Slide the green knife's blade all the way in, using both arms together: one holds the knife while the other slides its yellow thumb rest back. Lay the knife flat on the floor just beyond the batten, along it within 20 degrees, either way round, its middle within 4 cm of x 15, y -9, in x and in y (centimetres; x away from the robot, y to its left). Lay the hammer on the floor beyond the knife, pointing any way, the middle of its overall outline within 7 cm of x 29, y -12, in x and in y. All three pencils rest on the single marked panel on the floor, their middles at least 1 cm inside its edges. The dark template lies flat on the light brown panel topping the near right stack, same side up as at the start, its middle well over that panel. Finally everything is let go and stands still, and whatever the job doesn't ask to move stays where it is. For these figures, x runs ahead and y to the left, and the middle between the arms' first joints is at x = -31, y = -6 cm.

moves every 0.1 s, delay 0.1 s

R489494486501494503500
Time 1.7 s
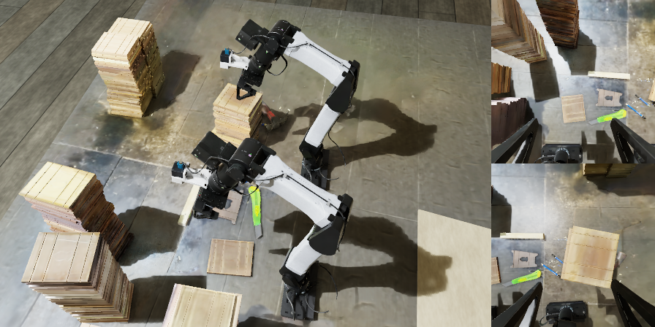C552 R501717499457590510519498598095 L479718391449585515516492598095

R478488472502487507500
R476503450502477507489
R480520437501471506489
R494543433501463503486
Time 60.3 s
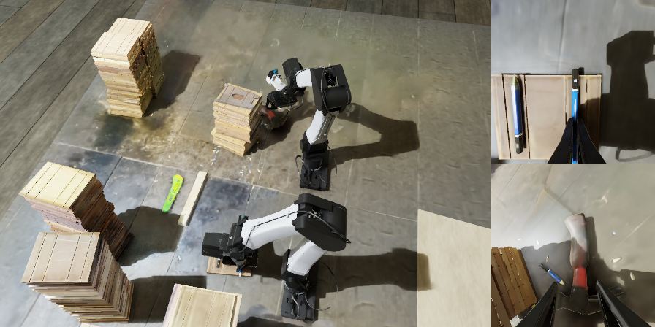C552 R530777543455585529581523554054 L504793384507593537600494496008

L503499498
L504499498
L504499498
L503499499
L502499499
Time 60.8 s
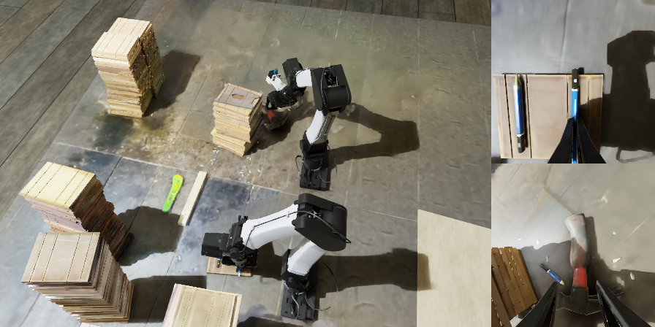C552 R530777543455585529581523554054 L504793384507593537600494496008

hold
hold
R498509502504500495500 L500499500500500500517
R495518505508500489500 L500499500500500500517
R497529502508500488500 L499499500500500500514
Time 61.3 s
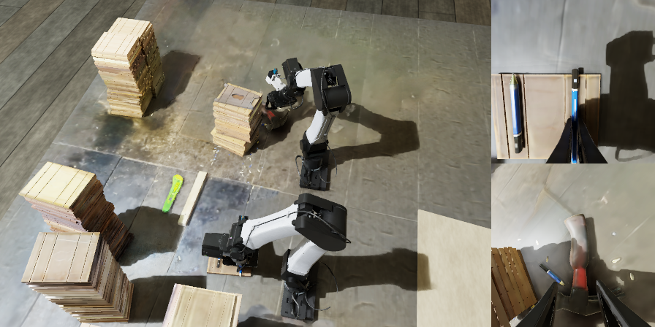C552 R529778543457585531580521555054 L505793384509593536600492496016

R502537499506501489500 L496500500
R507530501505503493500 L502490499500500500500
R505520503505503496500 L508481497499501498500
R502508506505502498500 L503459494499498499500
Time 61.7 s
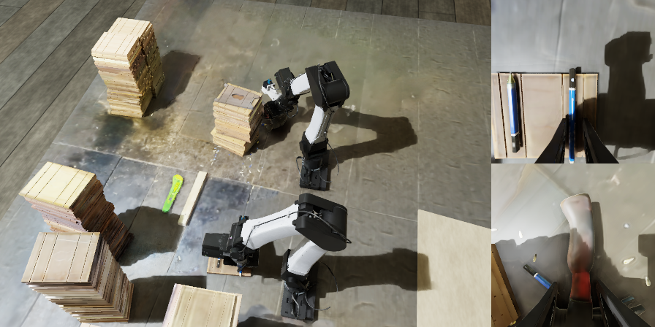C552 R528788541464588532581512557054 L506792384509593536600492496023

R500503506504502499500 L497443491500495501500
R500503503 L495444483498478500500
R501503501 L499453476497464497500
R502504499 L505468470496450491500
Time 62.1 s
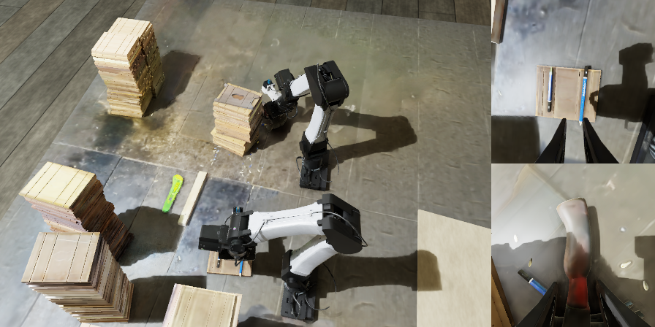C552 R528789543465587535582510557054 L501775381498593536600499509023

R502504499 L504476467496441489500
R501504498 L500478466496436489500
R501503498 L497478465495433490500
R501502499 L494476464495431491500
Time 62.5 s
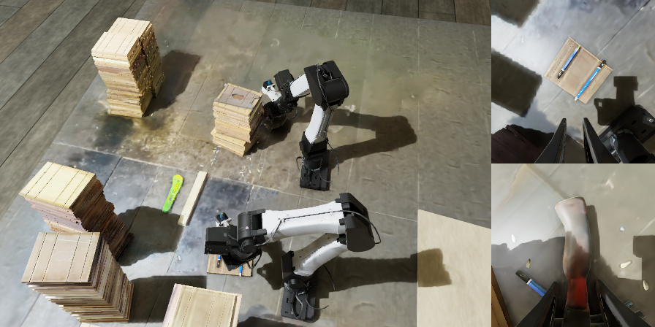C552 R529789543466587536582509556054 L501765371487595528579493561023

L493476464496430491500
L492477464497432493500
L491479465498435494500
L492482471498448496500
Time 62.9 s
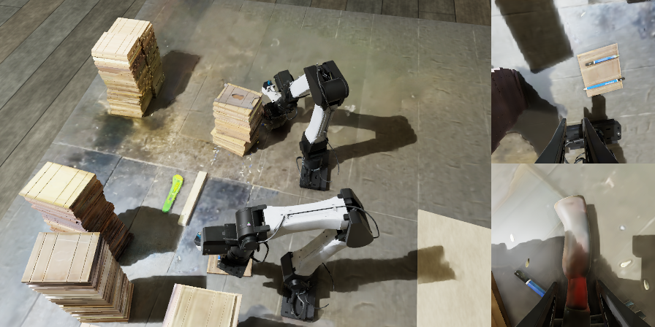C552 R529790543466587536582509556054 L499757362480597513523492597023

L492484477498459498500
L496491486499474499500
L498496492499485499500
L498500496499493500500
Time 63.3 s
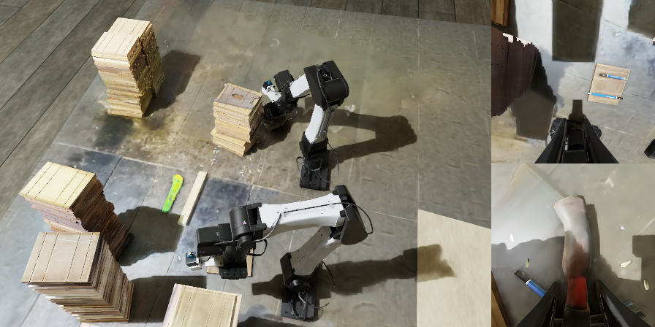C552 R529790543466587536582509556054 L496752357479598504485492599023

L497500497499496500500
L496500497
L496500497
L496500497
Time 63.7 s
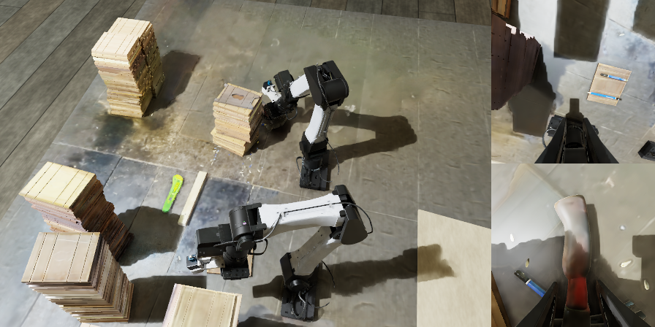C552 R529790543466587536582509556054 L497752357480598504480492598023

L496499498
L496499499
L496499499
L498499500
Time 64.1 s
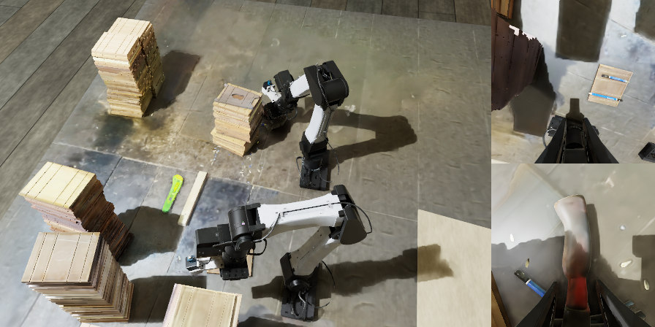C552 R529790543466587536582509556054 L496752356480598503479493598023

hold
hold
hold
R500500500500499500460
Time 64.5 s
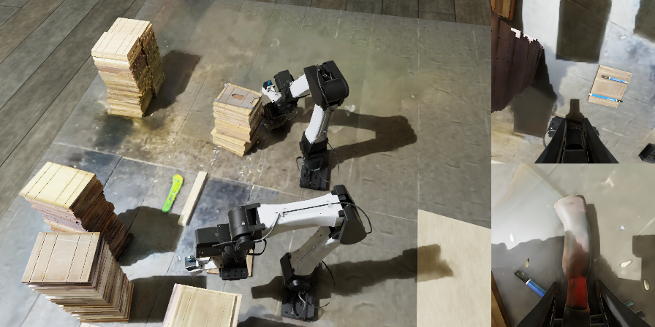C552 R529790543466587536582509556054 L496752356480598503479493598023

R500500500500499500460
R499500499500499500464
R500500500500500500474
R500500500500500500474
